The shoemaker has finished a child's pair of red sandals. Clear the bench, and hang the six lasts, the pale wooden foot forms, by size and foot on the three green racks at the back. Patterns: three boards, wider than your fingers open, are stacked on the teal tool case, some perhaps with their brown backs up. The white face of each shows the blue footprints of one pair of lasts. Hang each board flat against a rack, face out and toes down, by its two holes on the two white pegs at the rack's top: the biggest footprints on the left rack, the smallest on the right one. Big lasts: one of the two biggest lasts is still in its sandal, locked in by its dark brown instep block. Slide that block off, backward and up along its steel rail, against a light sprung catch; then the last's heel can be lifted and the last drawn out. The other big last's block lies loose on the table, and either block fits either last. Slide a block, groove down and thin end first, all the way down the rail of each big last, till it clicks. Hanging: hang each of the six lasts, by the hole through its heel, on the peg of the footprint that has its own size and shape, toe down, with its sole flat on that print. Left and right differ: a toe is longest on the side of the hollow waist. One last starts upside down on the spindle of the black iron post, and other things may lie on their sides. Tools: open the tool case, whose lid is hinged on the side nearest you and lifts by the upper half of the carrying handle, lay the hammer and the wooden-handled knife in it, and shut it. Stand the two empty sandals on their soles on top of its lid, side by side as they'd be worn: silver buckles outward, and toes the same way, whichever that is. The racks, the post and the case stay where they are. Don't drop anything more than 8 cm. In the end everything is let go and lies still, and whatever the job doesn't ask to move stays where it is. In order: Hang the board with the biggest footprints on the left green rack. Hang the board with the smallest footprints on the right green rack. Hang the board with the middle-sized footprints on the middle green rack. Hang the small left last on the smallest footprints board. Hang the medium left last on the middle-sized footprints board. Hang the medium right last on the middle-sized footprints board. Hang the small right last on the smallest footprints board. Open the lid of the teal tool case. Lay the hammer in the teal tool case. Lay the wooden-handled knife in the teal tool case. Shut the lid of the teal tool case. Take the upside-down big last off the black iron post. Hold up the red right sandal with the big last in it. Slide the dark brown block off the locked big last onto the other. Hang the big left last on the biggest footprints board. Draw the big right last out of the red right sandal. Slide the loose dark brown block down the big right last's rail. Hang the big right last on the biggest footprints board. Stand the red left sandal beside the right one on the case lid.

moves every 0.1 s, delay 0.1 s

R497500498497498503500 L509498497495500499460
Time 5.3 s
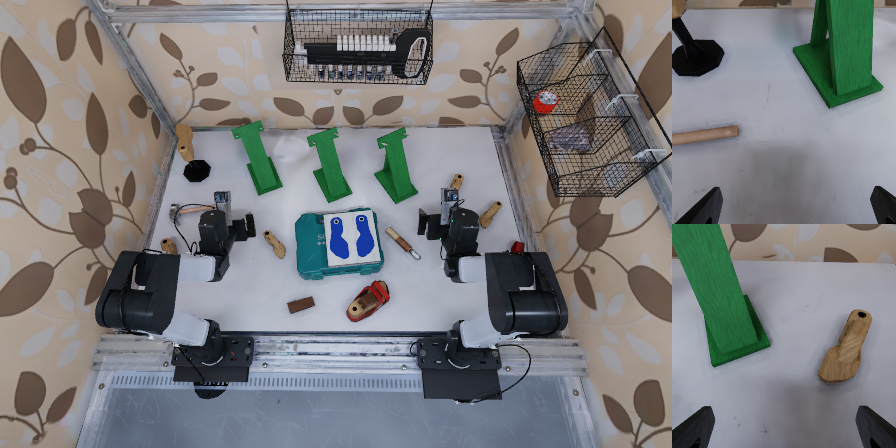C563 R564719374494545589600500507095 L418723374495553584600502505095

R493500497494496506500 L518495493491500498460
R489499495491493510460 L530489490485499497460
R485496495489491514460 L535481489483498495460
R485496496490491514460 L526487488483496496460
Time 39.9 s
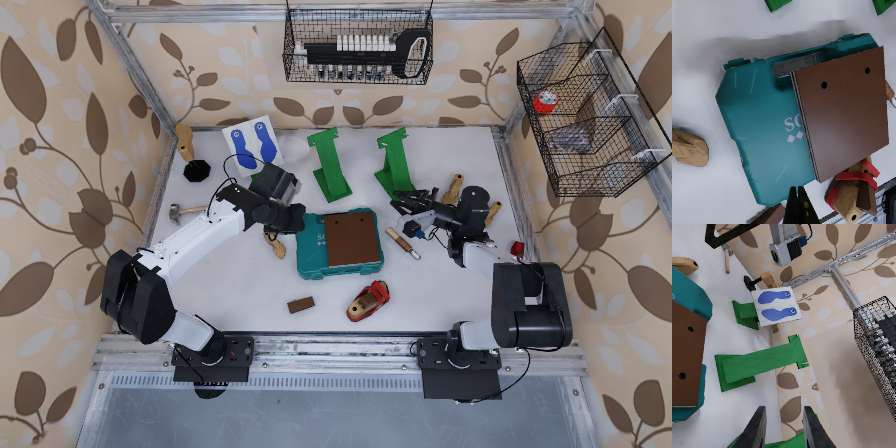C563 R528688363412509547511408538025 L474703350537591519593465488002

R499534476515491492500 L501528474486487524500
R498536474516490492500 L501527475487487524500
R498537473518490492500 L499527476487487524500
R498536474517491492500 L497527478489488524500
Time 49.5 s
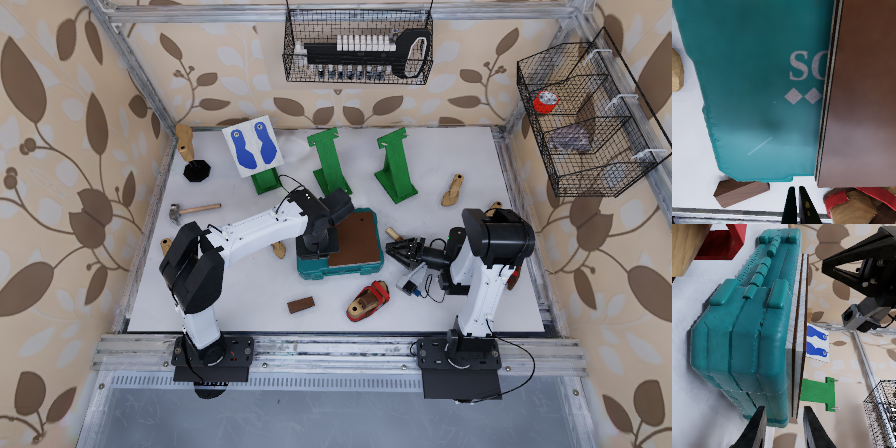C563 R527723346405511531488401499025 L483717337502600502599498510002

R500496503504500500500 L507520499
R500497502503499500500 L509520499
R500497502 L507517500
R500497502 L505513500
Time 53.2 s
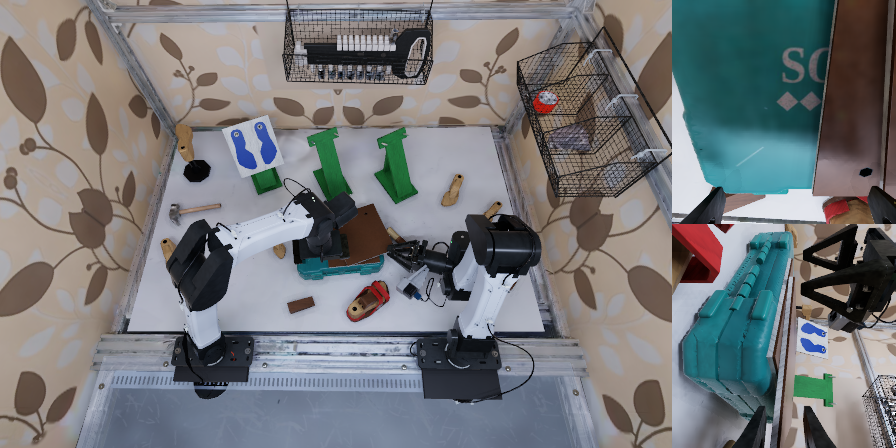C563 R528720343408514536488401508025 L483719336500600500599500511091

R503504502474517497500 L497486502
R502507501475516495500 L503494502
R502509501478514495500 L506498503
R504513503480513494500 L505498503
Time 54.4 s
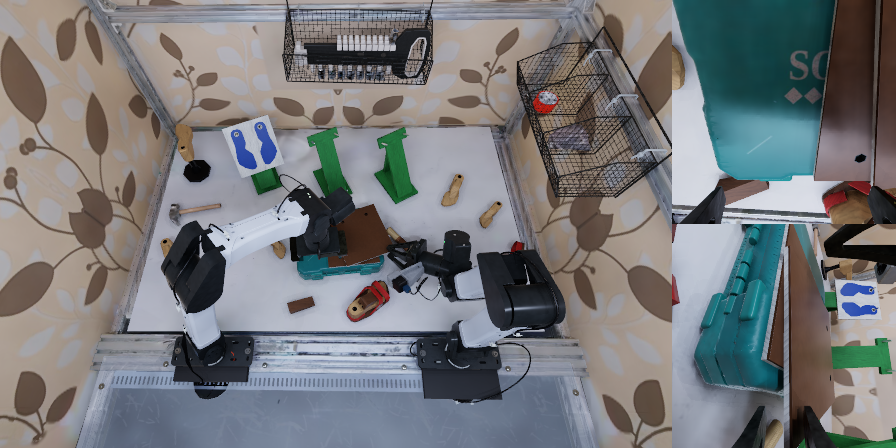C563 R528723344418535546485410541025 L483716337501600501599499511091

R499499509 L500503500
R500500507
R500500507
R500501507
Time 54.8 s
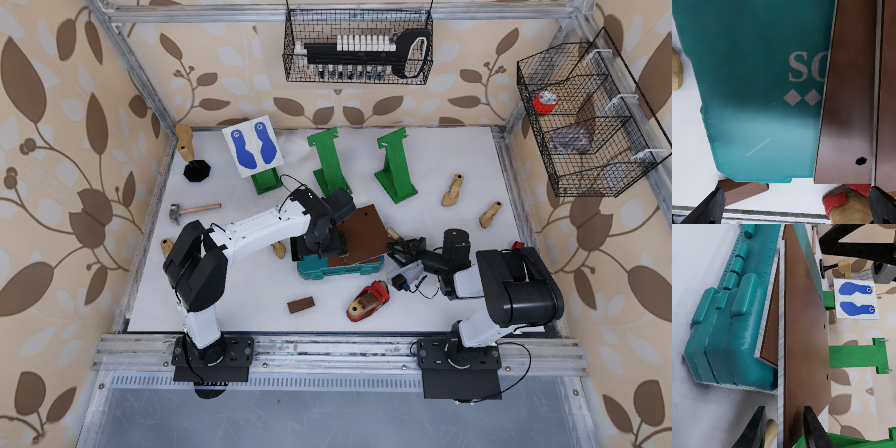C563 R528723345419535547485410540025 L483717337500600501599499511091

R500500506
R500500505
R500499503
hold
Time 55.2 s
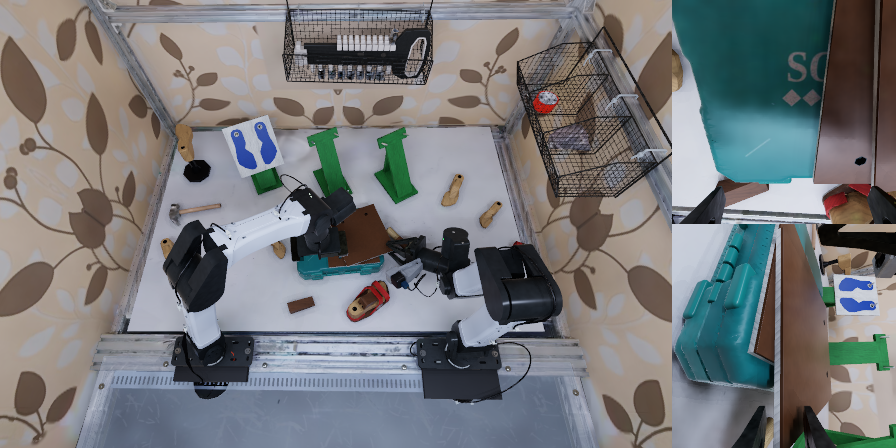C563 R528723347420535548485410540025 L483717337501600501599499510091

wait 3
R500498499
R500496499
R499492499500501500492
R498488499499501500492
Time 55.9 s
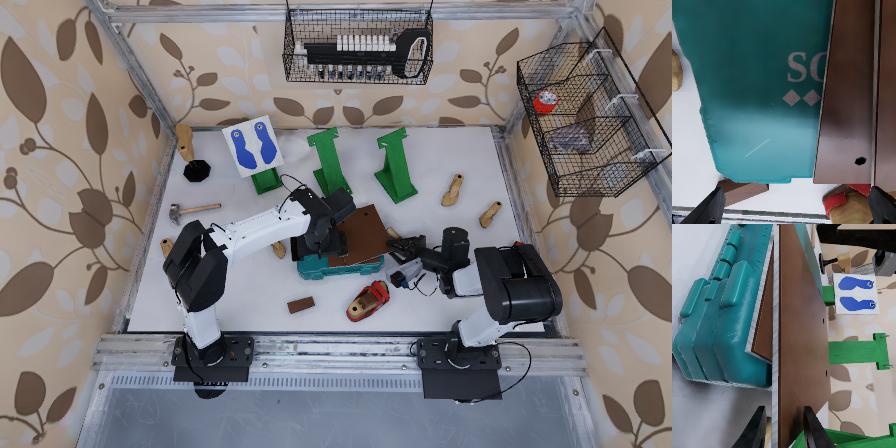C563 R528722347420535549485409540022 L483717337501600501599499510092

R498484500499501499495
R498482501
R499482502
R499484502497501500500
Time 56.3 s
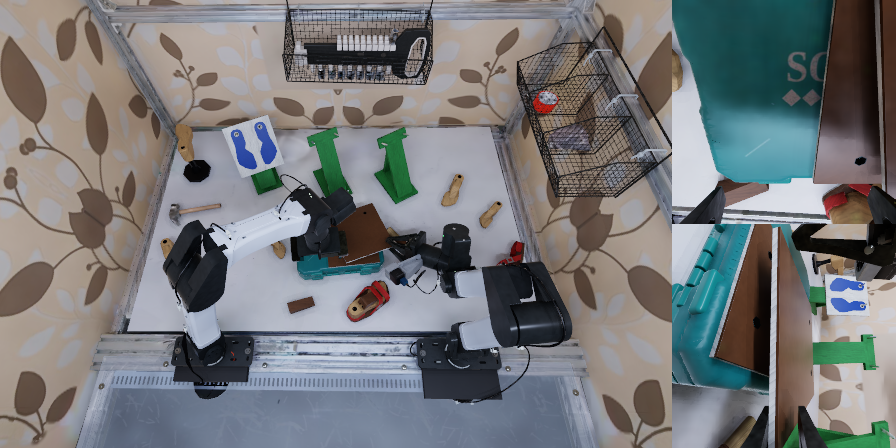C563 R527715348420533550485408537017 L483717337501600501599499510092

R499486501496501500500
R499485500496500500500
R499486501497500500500
R499488502
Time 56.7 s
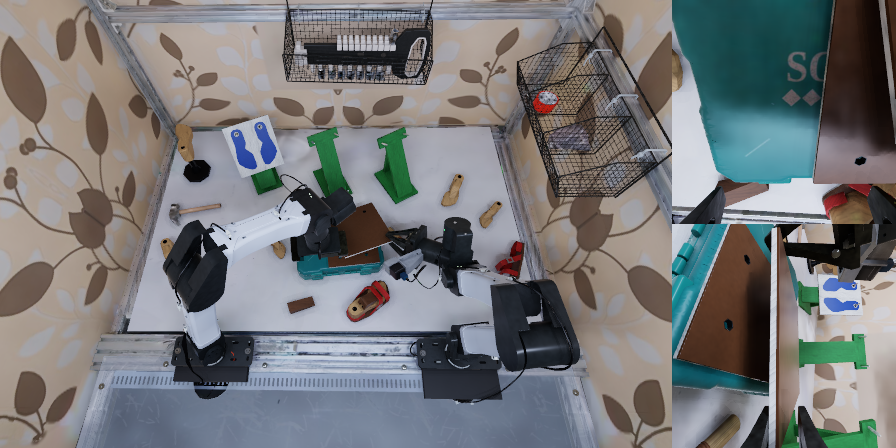C563 R526710349420534550485409538017 L483717337501600501599499510092

R499491502497500500500
R499491502497500500500
R499491502498500500482
R499493501499500500482
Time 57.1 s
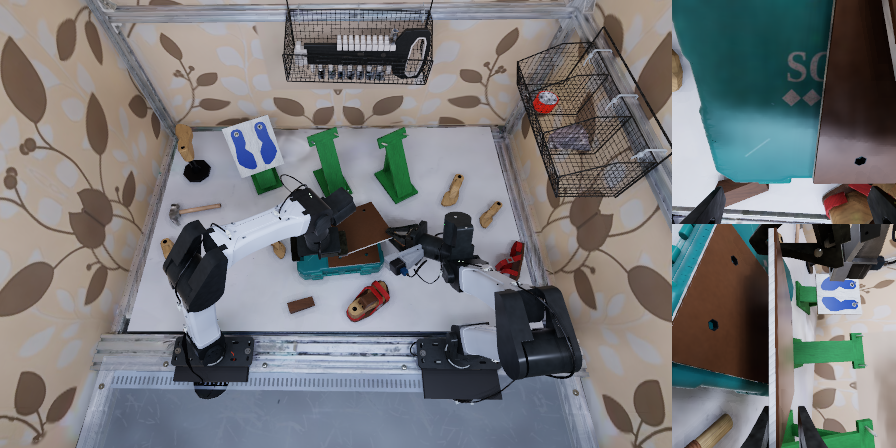C563 R526708350421535550485410541007 L483717337500600501599500510091

R500495499499500500493
R499500496498499500495 L502500500
R499500496498499500495
R499500496498499500495
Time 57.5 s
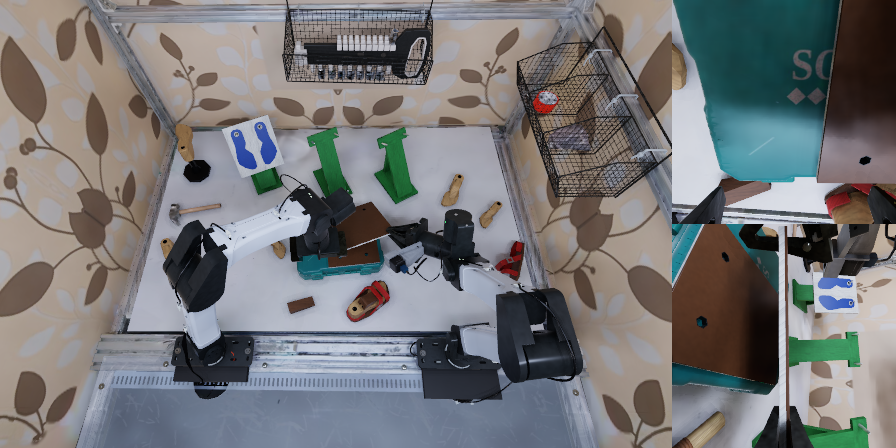C563 R526707351421535550485410540006 L482717337500600500599500510091

R499500496
R499500497
R499501497
R499501497
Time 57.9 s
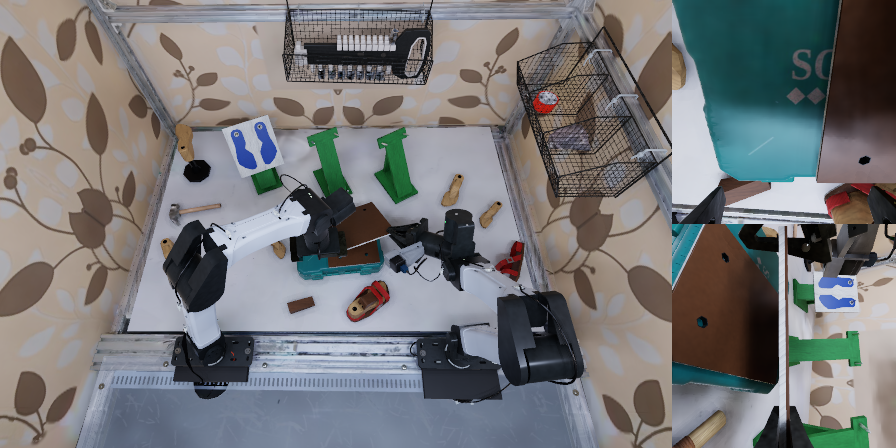C563 R527707351421536550485410541006 L482717337500600500599500510091

R499501497
R499501497
R499501497
R499501497
R499501498
R499501498
R499501498
R499501498
R499501498
R499501498
R499501498
R499501498
R499501498
R499501498
R499501498
R499501498
R499501498
R499501498
R499501498
R499501498
R499501498
R500500499 L501495504502498496500
R502499499501499501495 L502491507504496492500
R504488498 L502484511508493486460
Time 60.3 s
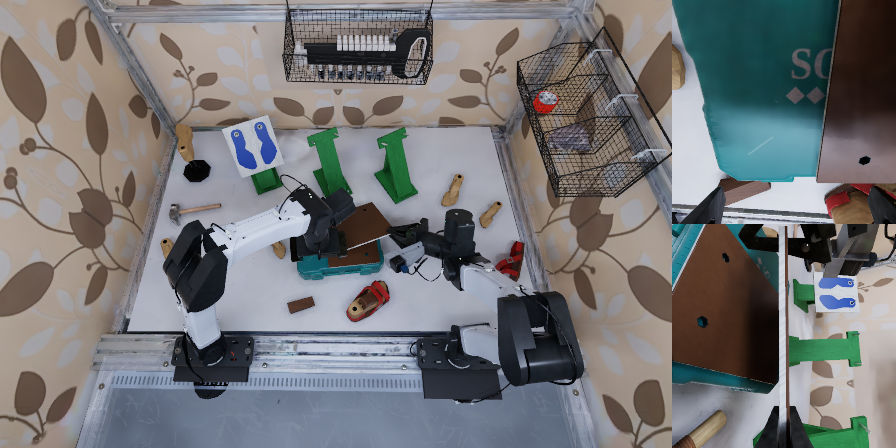C563 R527707351421536550485410541006 L483717336501600500599499510091

R505476496 L502476515511491481460
R504478499499506502495 L498472516512488478460
R503483505497513504495 L493473515511487479474
R505489513495518506495 L493478514510488479483
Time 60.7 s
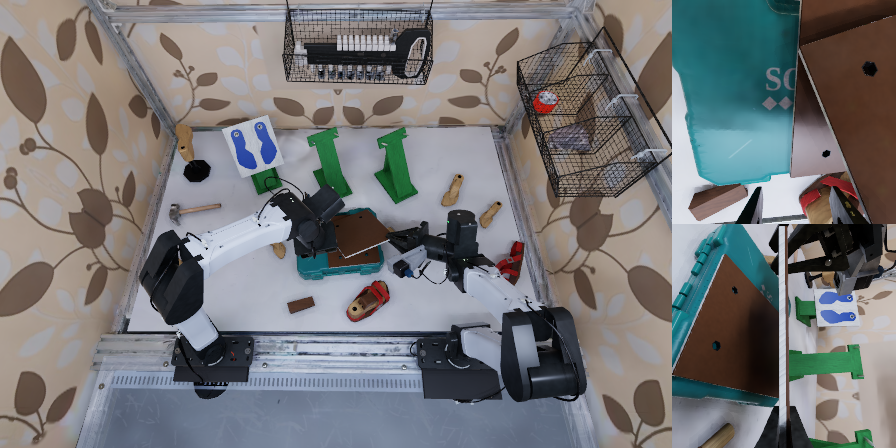C563 R525703345416535543487412546006 L485710340523596514595475516030

R508493517493522507495 L496481513510488479500
R511489523494525508495 L497482514510489478500
R513490524492526508495 L499482514510489477500
R514491524491527508495 L501481516510489476500
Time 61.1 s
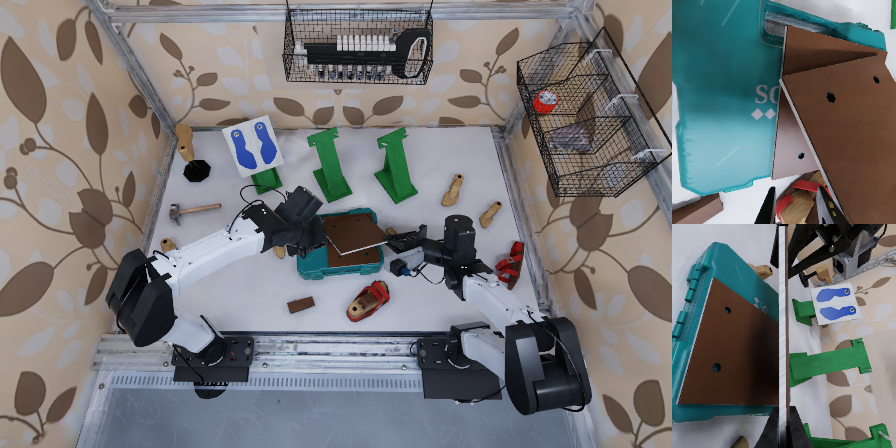C563 R523703343417532546499418557006 L484706343541587527585453521026

R515493524490528509495 L502481516510489475500
R515495523489529509495 L504480517511489474500
R516496523488529509495 L505479517511490474500
R517498522487530509495 L507478518512490473500
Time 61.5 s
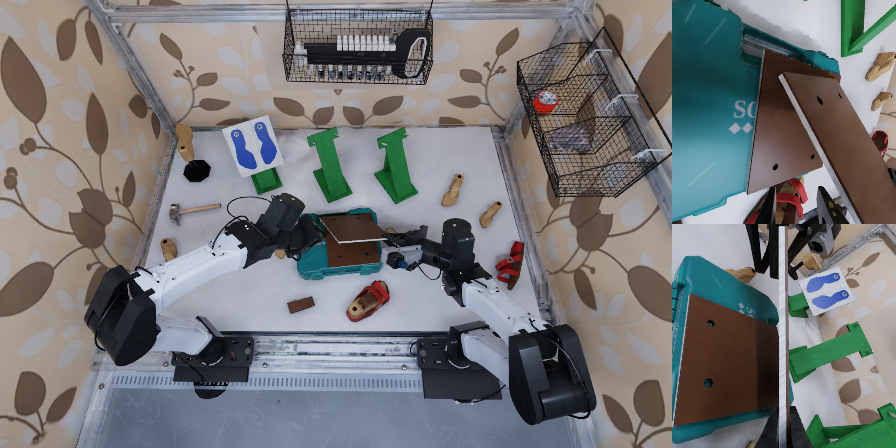C563 R522700344420530552515426565006 L484704346557572539570432524026

R518500522486530509495 L508476519512490473500
R519502520486530509495 L509476519512490472500
R520504520485530510495 L510474519512490472500
R521507519484531510495 L511472520513490471500
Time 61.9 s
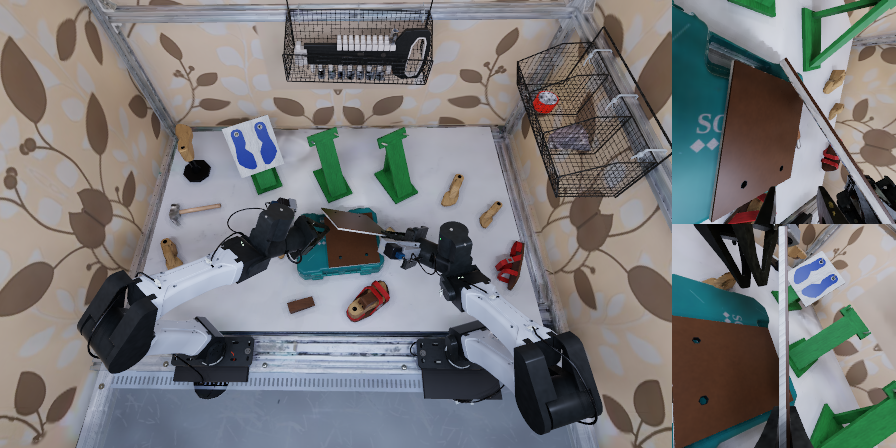C563 R522698345424529559530436571006 L487702349568553550549416521026

R521508518483531510495 L511473521513490471500
R521510517482531510495 L512476521513490472500
R522512515481530510495 L512476520513490472500
R523514514481530510495 L513473519514490471500
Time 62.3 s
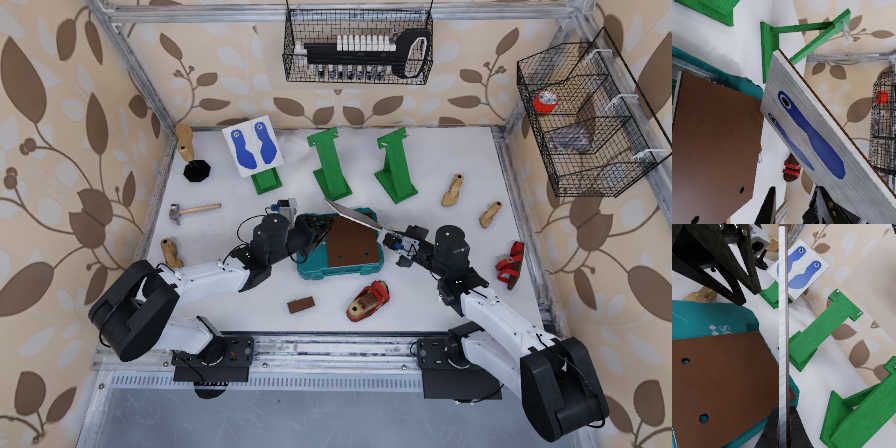C563 R521696347430527566547449572006 L492699354575530559526405516026

R523515513480529511495 L512471519514489471500
R522515513481529514495 L508472518512490475500
R522517512481529517495 L504473516511491479500
R521517510484526515495 L501475515508493485500
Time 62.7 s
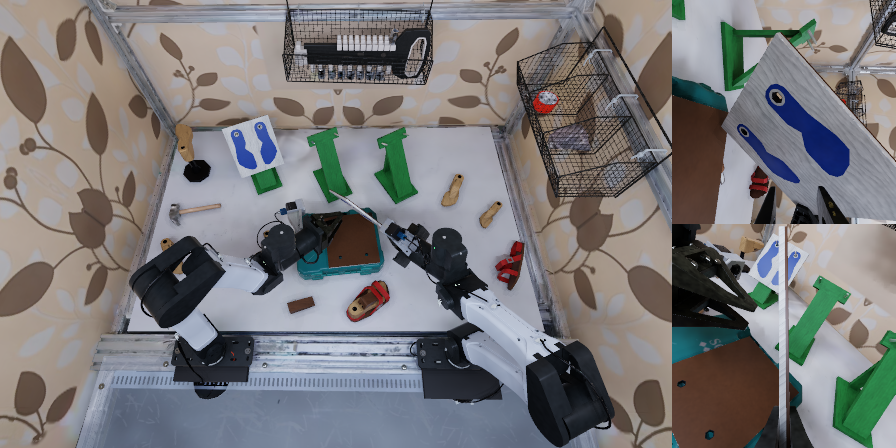C563 R522695348436526572564466569006 L497697358574508566504400508026

R520516509486523512495 L502479514506494490500
R518516507488519510495 L503483514504496493500
R517516506489517508495 L504489513502497496500
R516517505489516507495 L504497513500497498500
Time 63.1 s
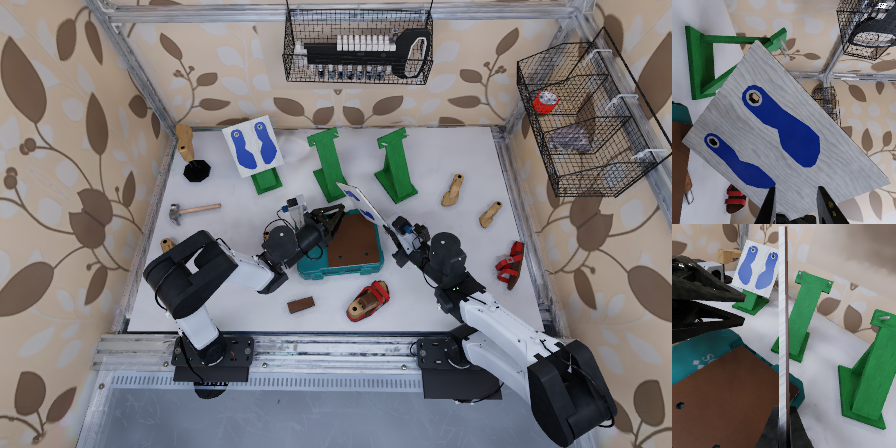C563 R524695349441523577574479564006 L499692360573499568496400503026

R514517505490515506495 L504500512
R514517504488517511495 L502501510
R515518504486520515495 L500501508
R515517505485522519495 L499501507
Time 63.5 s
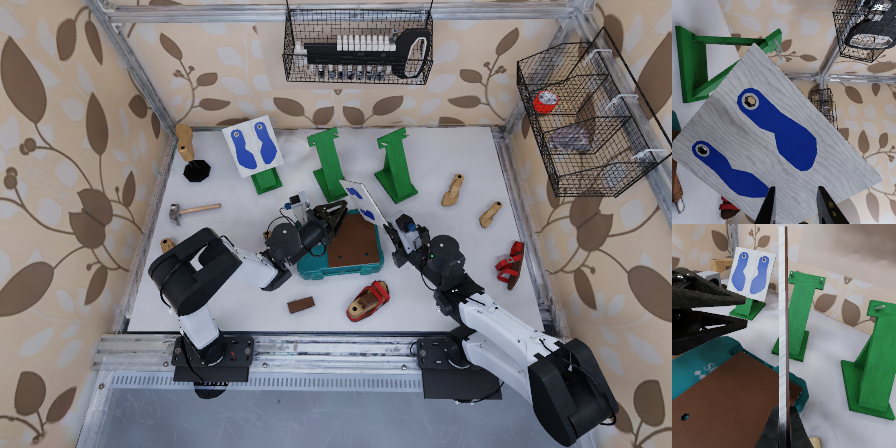C563 R524695349443522579580491560006 L500691362573498569495400502026

R516517505484523520495 L499501506
R517516506484524521495 L499502507
R518515506484525522495 L499502506
R518515507488521516495 L499503506
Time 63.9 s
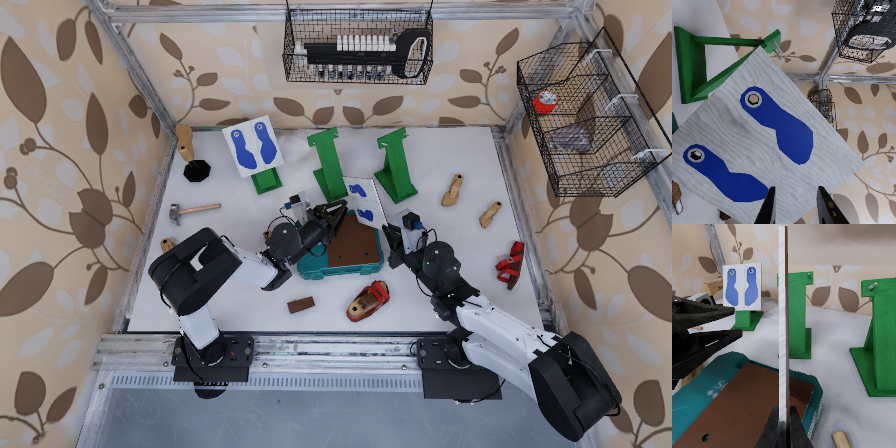C563 R523696348448519583585516550006 L500691362572497569494400502026

R519514507491518509495 L498503504
R519513507494515504495 L499503503
R519512506496513500495 L500503501
R518512506497512499495 L500503501
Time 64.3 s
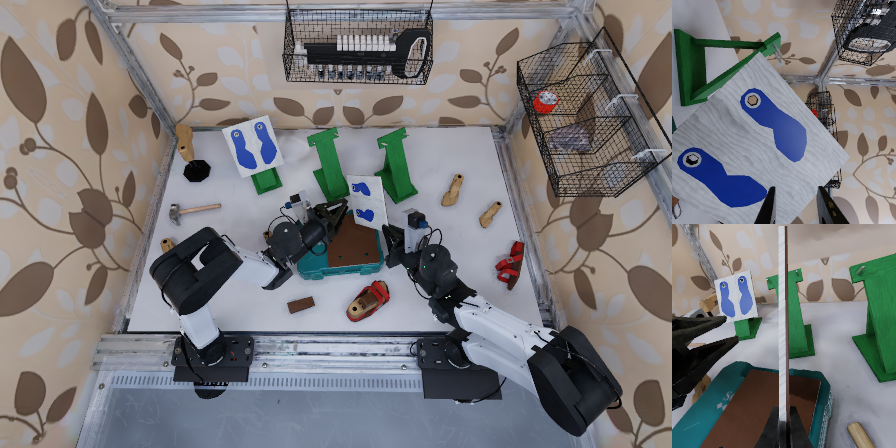C563 R523696349450519585586527544006 L500691363571498570494400503026

R517512506497511498495 L500502500
R517511505498510497495
R515510505498509496495
R514509505499508496495
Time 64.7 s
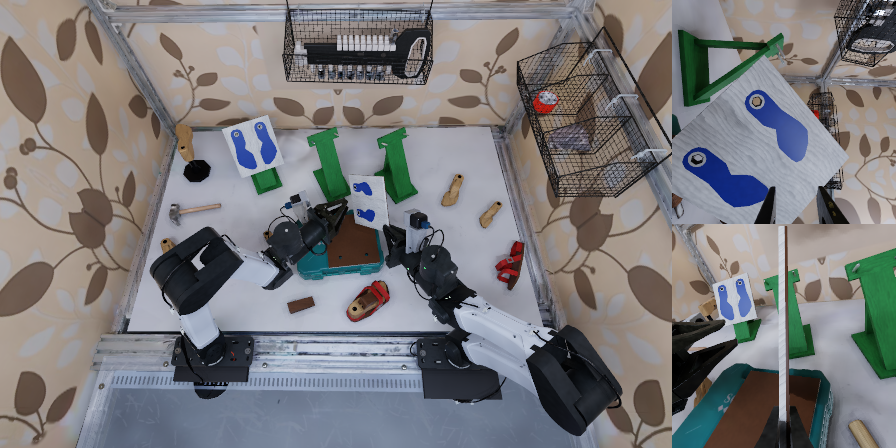C563 R524696349451518585585529543006 L500692363571499570495400503026

R513509505499508496495
R513508505499508495495
R512508505499507495495
R511508504498506495495
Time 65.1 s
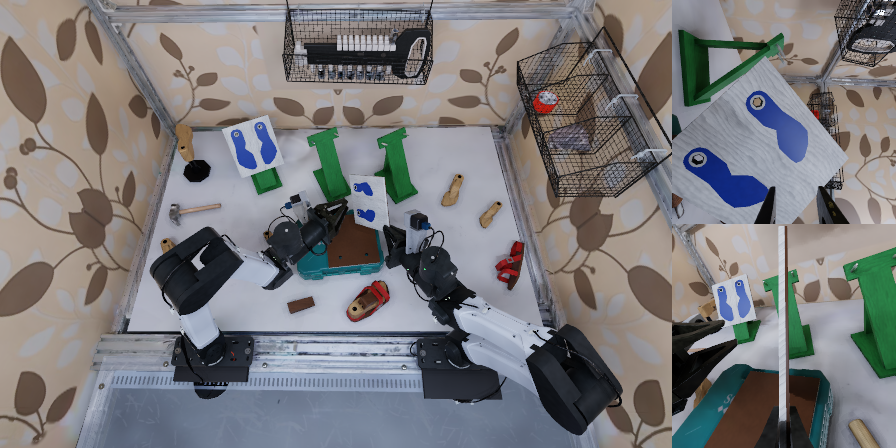C563 R524697348452518586586529542006 L500692363571499570495400503026

R511508504498506496495
R511507505496509503495
R511507505495512510495
R511507505493515516495
